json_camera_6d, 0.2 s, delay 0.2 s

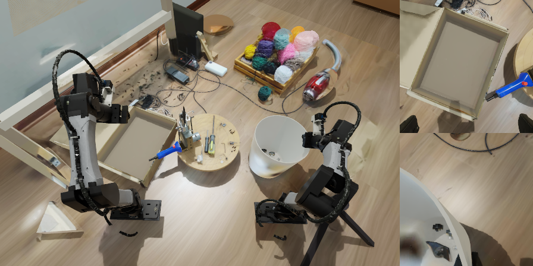R 472 17 942, -7 -19 98, 99 9 9, 8. L -317 -63 788, 3 4 100, 100 1 -3, 93. Camera 1076, -1 -51 -86
{"right": {"position": [0.472, 0.017, 0.942], "rotation": [0.106, -0.978, -0.181, 0.992, 0.091, 0.090], "gripper": 0.008}, "left": {"position": [-0.317, -0.063, 0.788], "rotation": [0.008, -0.999, 0.037, 1.000, 0.007, -0.029], "gripper": 0.093}}

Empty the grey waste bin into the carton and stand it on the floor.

{"right": {"position": [0.464, -0.035, 0.866], "rotation": [0.132, -0.960, -0.246, 0.987, 0.103, 0.126], "gripper": 0.000}, "left": {"position": [-0.317, -0.063, 0.788], "rotation": [0.008, -0.999, 0.037, 1.000, 0.007, -0.029], "gripper": 0.093}}
